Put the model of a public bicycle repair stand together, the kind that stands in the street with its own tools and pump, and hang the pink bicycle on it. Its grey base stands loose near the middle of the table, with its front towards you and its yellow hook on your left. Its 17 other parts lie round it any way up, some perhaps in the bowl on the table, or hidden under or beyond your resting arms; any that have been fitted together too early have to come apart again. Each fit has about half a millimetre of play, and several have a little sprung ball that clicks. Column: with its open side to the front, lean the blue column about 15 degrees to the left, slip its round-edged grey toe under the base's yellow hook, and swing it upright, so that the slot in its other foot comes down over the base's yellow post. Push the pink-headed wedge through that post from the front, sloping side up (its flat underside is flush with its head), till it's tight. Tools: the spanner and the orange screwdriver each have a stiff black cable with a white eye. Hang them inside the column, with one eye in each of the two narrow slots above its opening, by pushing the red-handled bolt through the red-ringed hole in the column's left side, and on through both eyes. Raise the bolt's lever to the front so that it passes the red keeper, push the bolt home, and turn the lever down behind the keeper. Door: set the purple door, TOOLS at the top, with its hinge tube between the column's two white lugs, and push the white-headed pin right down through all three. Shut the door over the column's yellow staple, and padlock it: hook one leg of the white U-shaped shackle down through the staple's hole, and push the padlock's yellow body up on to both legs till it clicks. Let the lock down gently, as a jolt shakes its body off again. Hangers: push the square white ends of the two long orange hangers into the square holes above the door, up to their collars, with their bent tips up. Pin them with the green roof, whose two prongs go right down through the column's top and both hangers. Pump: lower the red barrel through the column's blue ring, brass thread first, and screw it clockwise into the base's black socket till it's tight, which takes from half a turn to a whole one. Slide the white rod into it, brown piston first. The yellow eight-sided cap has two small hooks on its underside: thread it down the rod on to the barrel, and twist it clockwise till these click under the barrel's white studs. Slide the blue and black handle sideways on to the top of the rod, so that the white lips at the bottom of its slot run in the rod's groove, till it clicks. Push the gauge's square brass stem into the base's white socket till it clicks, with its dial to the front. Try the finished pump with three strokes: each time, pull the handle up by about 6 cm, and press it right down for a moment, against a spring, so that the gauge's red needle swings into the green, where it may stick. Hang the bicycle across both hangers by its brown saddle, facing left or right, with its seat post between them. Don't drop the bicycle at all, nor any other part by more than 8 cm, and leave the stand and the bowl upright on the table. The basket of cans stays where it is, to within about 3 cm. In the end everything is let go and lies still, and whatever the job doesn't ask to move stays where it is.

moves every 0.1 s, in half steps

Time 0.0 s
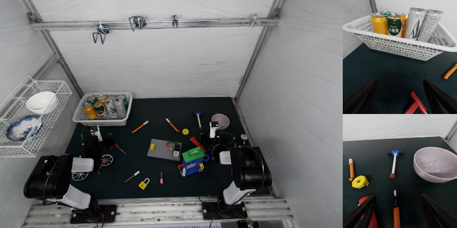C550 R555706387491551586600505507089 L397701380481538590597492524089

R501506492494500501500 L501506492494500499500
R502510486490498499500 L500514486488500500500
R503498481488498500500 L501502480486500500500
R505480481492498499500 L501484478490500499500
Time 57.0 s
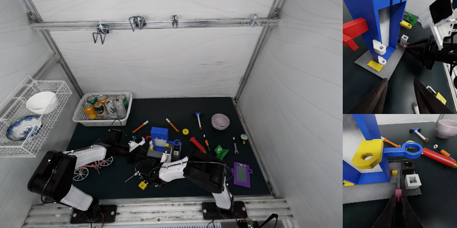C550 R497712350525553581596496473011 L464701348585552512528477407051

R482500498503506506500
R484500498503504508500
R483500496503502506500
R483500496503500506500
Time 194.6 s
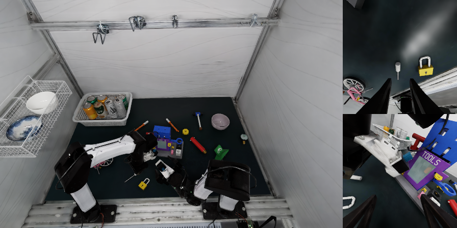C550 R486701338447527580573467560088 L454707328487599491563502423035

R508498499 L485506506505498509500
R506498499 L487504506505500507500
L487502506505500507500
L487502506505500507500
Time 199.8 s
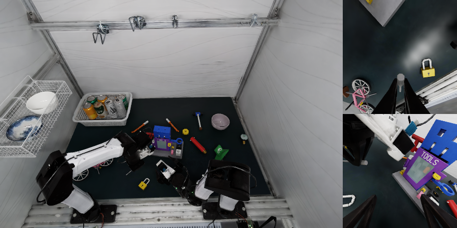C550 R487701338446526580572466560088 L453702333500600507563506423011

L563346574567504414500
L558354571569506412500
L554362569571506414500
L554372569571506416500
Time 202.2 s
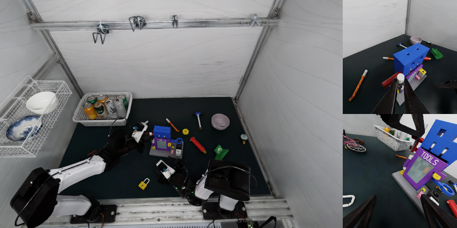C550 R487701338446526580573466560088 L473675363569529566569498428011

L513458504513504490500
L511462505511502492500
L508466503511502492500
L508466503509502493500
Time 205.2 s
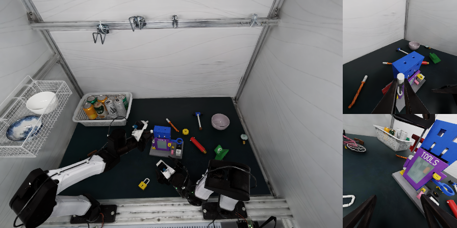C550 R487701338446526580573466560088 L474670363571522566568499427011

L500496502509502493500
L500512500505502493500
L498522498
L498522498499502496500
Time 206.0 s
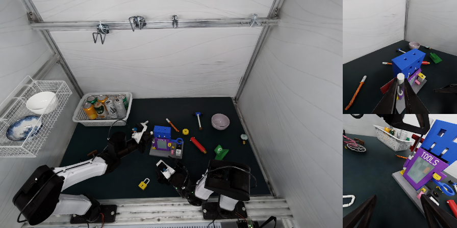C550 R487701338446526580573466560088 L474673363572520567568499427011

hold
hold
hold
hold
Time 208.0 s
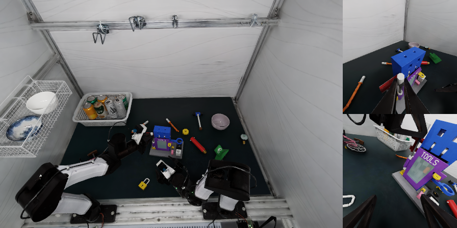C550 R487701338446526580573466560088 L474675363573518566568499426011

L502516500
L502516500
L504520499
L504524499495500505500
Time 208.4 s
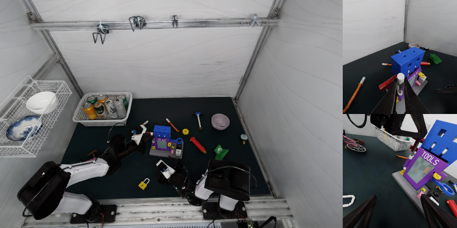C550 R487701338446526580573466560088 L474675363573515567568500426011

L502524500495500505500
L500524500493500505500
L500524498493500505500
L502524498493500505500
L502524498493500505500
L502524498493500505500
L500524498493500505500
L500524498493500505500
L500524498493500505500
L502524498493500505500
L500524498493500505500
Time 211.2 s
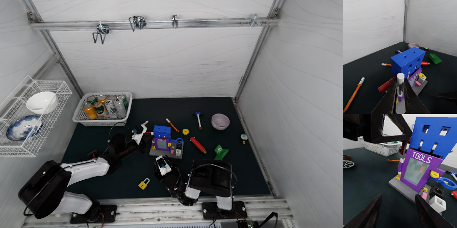C550 R482700344461517590590487542063 L475675363573516566567499426011

R447492525497546563486 L496494503494500501500
R453492525497544563486 L496494503
R463496527498542559486 L496494501
R470502530497538553486 L496494501
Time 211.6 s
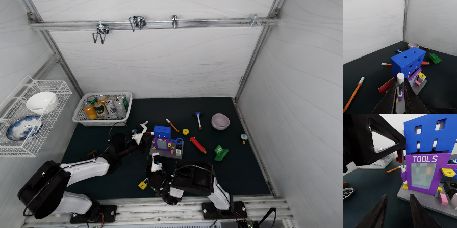C550 R473698349477508597596517521041 L475675363574517566567499426011

R474508530498534547486 L496494503
R476510532500530542486 L496494501
R478512533499526536486 L498494500
R483514537498522533486 L498494500
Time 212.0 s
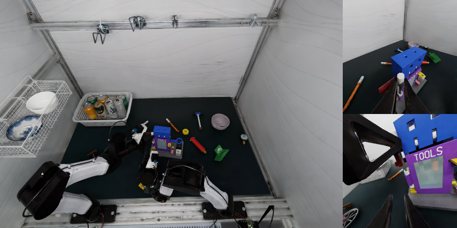C550 R467697353489503599591540508020 L475675363574518565567498425011

R489514540499518524487 L498492502
R493518539498514516490 L498492502
R496524533499510506492 L498492502
R498524529498506502495 L498492502
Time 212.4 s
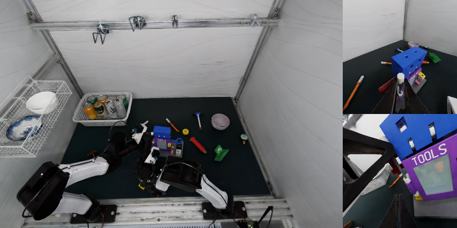C550 R467696359497502600586551502000 L474675363573519565567497426011

R499526520 L500494502
R500524514 L498494502
R495524507497500494500 L500492502
R492524503497498492500 L500494502
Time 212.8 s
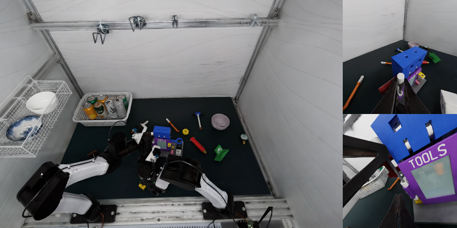C550 R468696361499502600585553500000 L474675363574519565567497426011

R492524501497498492500 L500494502
R492524501497498490500 L500494502
R492524501499498490500 L500494500
R492522501499498492500 L500494500
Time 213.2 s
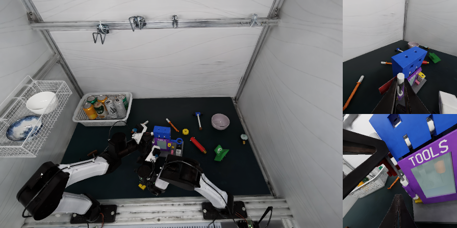C550 R467698362499502600585552500000 L474675363573519565567497426011

R494516501499498494500 L500494500
R498504500 L500494500
R498496500 L500494500
R498496500 L500494500
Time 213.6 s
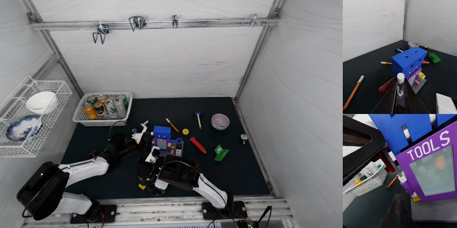C550 R467699362499503600587550499000 L474675363573519565567497426011

R498496500 L500494500
L500494500
L500494500
L500494500
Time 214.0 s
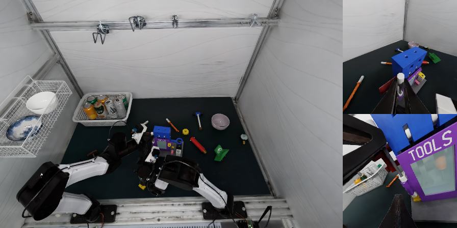C550 R467699362499503600587550500000 L474675363573518565567497426011

L500496500
hold
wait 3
R500496502
R505496505
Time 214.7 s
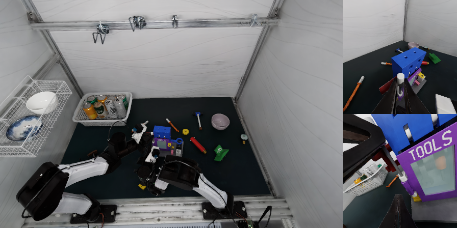C550 R467699362499503600587550500000 L474675363574518565567497426011

R509496509
R514498510
R517498510
R515498506
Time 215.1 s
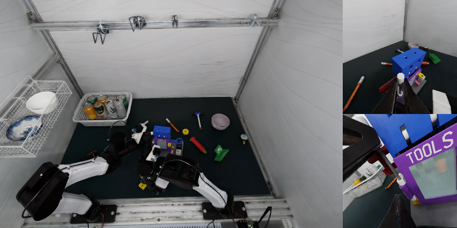C550 R468699364499503600587550500000 L474675363574518565567497426011

R514498502
R508496501
R508496499
R506494499
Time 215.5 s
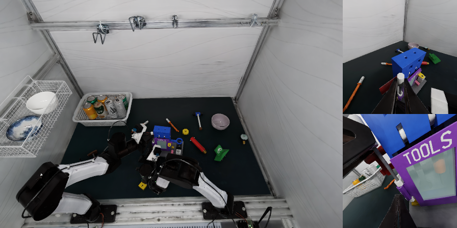C550 R469700364499503600587550500000 L474674363574518565567497426011

R508494497
R508494497
R508494497
R504494499
R502490500
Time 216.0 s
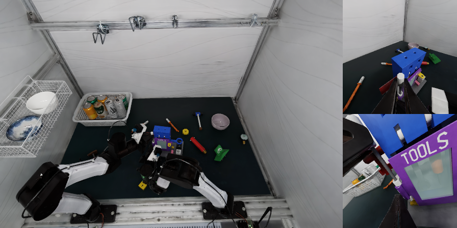C550 R470700364499503600587549500000 L474674363574517565567497426011

R502492500
R502496500
hold
hold
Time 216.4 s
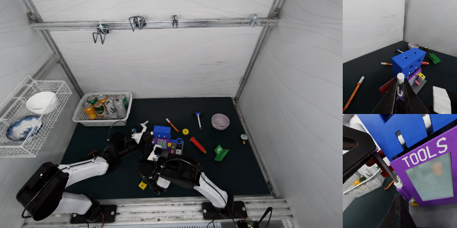C550 R470699364499502600587550500000 L474674363574517565567497426011

hold
R502502502
R502502502
R505502503
R505502503
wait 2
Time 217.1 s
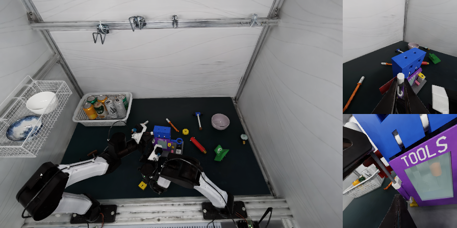C550 R470699364499503600587550500000 L474674363574517565567497426011

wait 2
R499502492498502500500 L502502500
R500506484 L504502499
R504510471495502497500 L504498499
R509516460493502495500 L504494499502500500500
R520514455489502493500 L502490502506500497500
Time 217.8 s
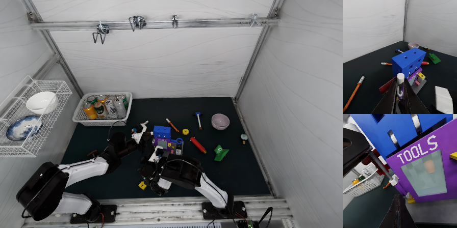C550 R472700361498505600587550499000 L474674363574517565567497426011

R530510453489502493500 L503488504507498495500
R539504460489502495500 L502492502509498495500
R541502464490502497500 L502500502509498495500
R530502470492502497500 L501514504506498497500
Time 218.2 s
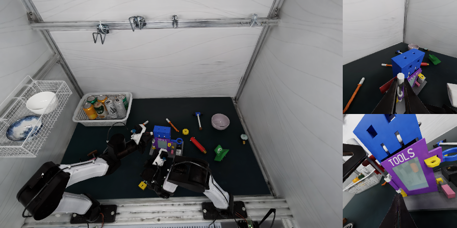C550 R477699356498509600586551497000 L474674363574514566567498426011

R521502475494502497500 L500524502
R510506483 L500526502
R508510485499502494500 L502522500500498500500
R505510489499502494500 L502518502
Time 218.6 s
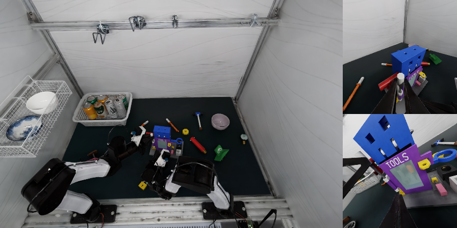C550 R479698354497511599586552496000 L474677363574512566567499426011

R503508490499502494500 L502514502
R501506490499502494500 L502512502
R501506490501502494500 L502512502
R501504492 L502512502
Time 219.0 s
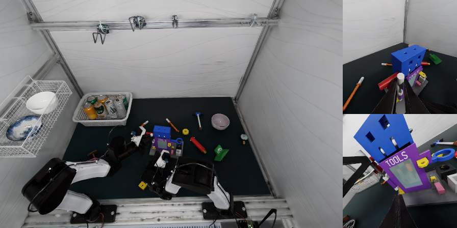C550 R479699353498511599586551496000 L474677363574512567567499426011

R501504496 L502512502
R502504500 L500510502
R500504500 L500504502
R500506500
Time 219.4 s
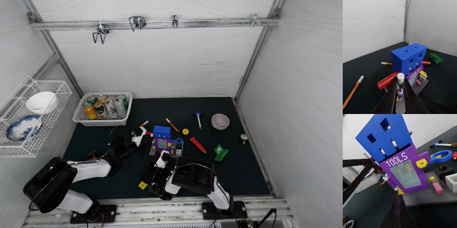C550 R479699353499511599586550496000 L474678363573513567568498426011

R498506500
R498506500
R498506500
hold
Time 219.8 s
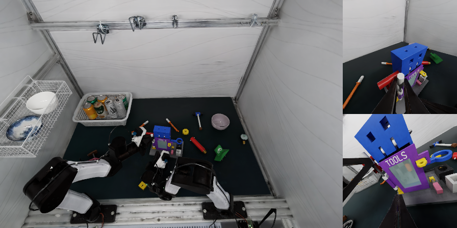C550 R479699353499511599587549496000 L474679363573514567568498426011

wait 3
L502496502502502500500
L502494502506502497500
L500498502506502497500
L500502502506500497500
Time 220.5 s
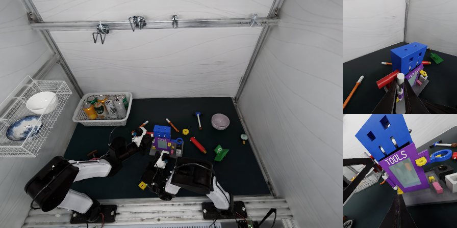C550 R479699353499511599587549496000 L474679363573513567568499426011

L500502500
L502506500
L500506502
L500508502
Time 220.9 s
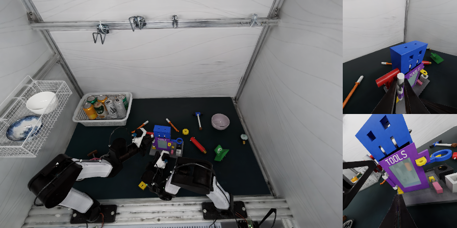C550 R479699353499511599587549496000 L474680363573511567568499426011

L500514500
L500500500
hold
hold
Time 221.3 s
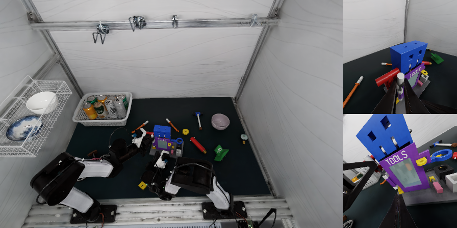C550 R479699353499511599587549496000 L474681364573510567568499426011

hold
hold
hold
L502494500
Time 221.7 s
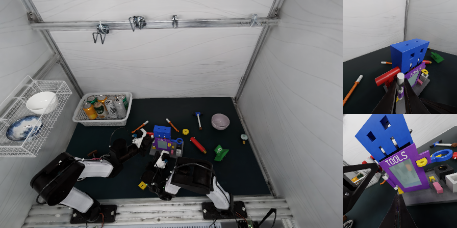C550 R479699353499511599587550496000 L474682363573512567568499426011

L502492500
L502492500
L502492500
L502492500
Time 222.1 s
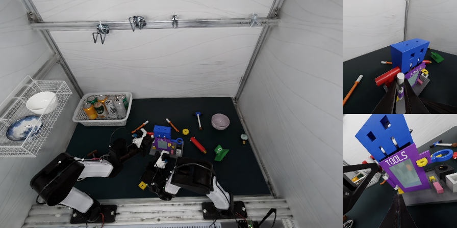C550 R479699353499511599587550496000 L474682363573512567568499426011

L502492500
L500492500
L500492502
L500494502
L500494502
L500494502
L500494502
L500496502
L500496502
L500496502
L500496502
L500496500
hold
L500496500
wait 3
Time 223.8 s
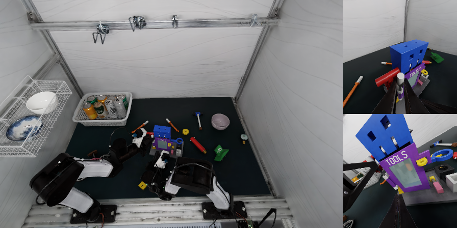C550 R479699353499511599587550496000 L474681363573511567568500426011

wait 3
L500498500502500498500
L502494500503500495500
L502500500
L502508500
L502516500503502495500
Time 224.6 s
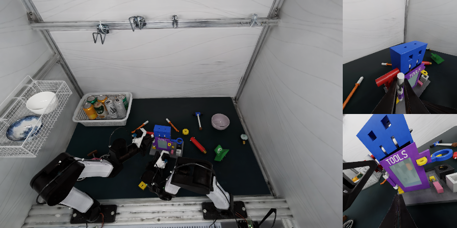C550 R479699353499511599587550496000 L474681364573510567568500426011

L500524500
L500532498500502498500
L499542496494502503500
L497546494490502503500
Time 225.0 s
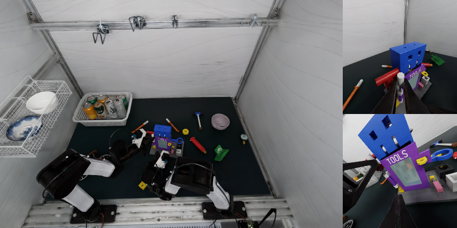C550 R479699353499511599587550496000 L475681364574505567567501426011

L497550494489502506500
L497550494487502506500
L497550494485502508500
L497550492485500508500
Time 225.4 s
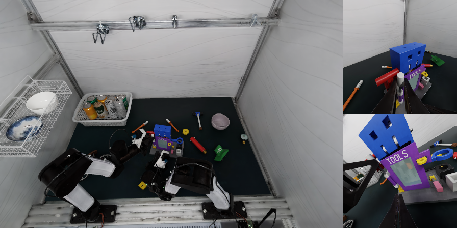C550 R479699353499511599587550496000 L475681364574503567567501426011

L497550492485500508500
L497550492485500508500
L497550492485502508500
L497550492485502508500
L497548494485500508500
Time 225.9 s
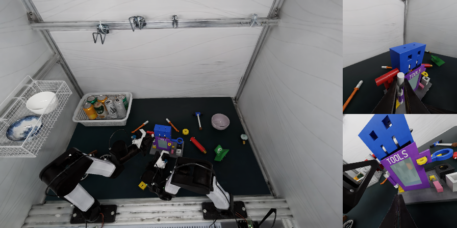C550 R479699353499511599587550496000 L475681364574503567567502426011

L497548494485500508500
L497548494483500508500
L497548494483500508500
L497548494483500508500
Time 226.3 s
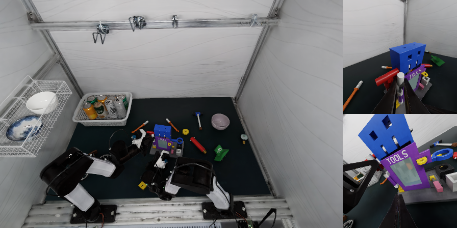C550 R479699353499511599587550496000 L475681364574503567567501426011

L497548494483500510500
L497542494485500508500
L497518494494500503500
L497514494
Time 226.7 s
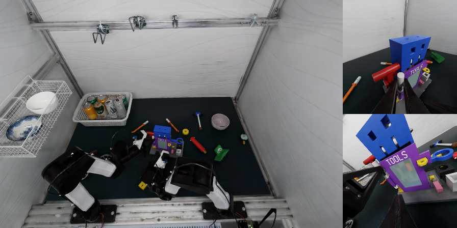C550 R479699353499511599587550496000 L475685364574508567567500426011

L497514496
L497514496
L497514496
L497512496
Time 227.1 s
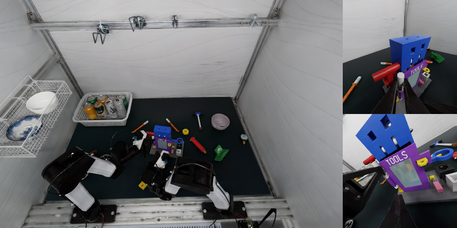C550 R479699353499511599587550496000 L475685364574507567567500426011

L497512496
L497514496494500503500
L497512496494500503500
L497512496
L498514498
L498512498
L497512496
L497512496
L499512496
L498512498
L498512498
L497512496
L500512498
L498512498
L498512498
L498512498
L498512498
L498512498
L500512498
L500512498
L498510498
L498510498
L500510498
L500510498
L500508498
L498510498
L498510498
L500508498
L500510498
L500510498
L498508498
L500510498
L500510498
L500508498
L498510498
L498510498
L500510498
L500508498
L500508498
L500506498
L500506498
L500506498
L500508498
L500508498
L500506498
L500506498
L500506498
L500506498
L500502500500500500500
L502498502
L502502502
L502506502
L502510502
L502516502
L502514502
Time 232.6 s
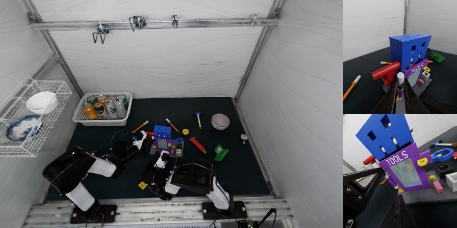C550 R479699353499511599587550496000 L474687364574509567567499426011

L500512500
L502496502
L502496502
L502496502
L502496502
L502496502
L502496502
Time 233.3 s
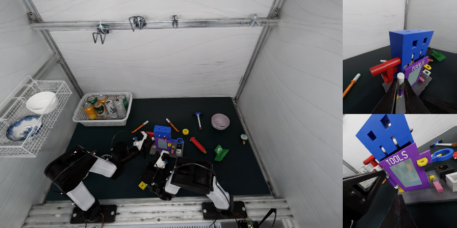C550 R479699353499511599587550496000 L474688364574510567567499426011

L502496502
L502496502
L502496502
L502496502
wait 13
L502494500
L502492502504500497500
